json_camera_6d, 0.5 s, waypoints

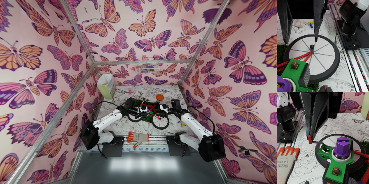R 166 189 712, -96 15 21, 2 -77 64, 42. L 68 206 694, 90 37 22, -13 73 -67, 3. Camera 883, -2 -64 -77
{"right": {"position": [0.166, 0.189, 0.712], "rotation": [-0.263, -0.618, -0.741, 0.019, -0.771, 0.636], "gripper": 0.042}, "left": {"position": [0.068, 0.206, 0.694], "rotation": [0.405, -0.578, -0.709, -0.134, 0.729, -0.671], "gripper": 0.003}}

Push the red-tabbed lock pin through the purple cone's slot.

{"right": {"position": [0.166, 0.189, 0.712], "rotation": [-0.262, -0.618, -0.742, 0.017, -0.771, 0.636], "gripper": 0.042}, "left": {"position": [0.074, 0.190, 0.696], "rotation": [0.360, -0.553, -0.751, -0.146, 0.762, -0.631], "gripper": 0.000}}
